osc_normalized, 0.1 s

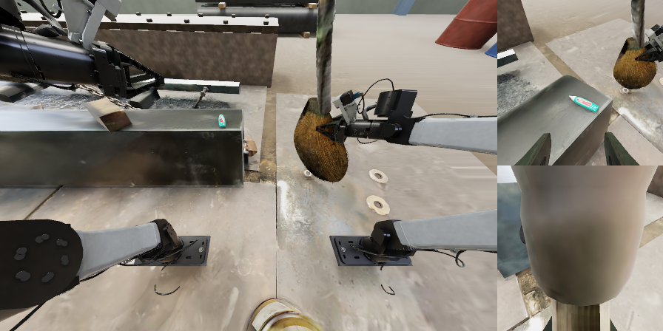R 376 -198 275, 59 71 -39, 77 -64 1, 26. L 278 271 480, 64 -65 -42, -71 -71 2, 49. Camera -47 69 602, 60 0 -80, 0 -100 0

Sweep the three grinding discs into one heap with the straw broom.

[0.009, -0.076, 0.003, 0.000, 0.000, -0.042, 1.00, 0.000, 0.000, 0.000, 0.000, 0.000, 0.000, -0.05]
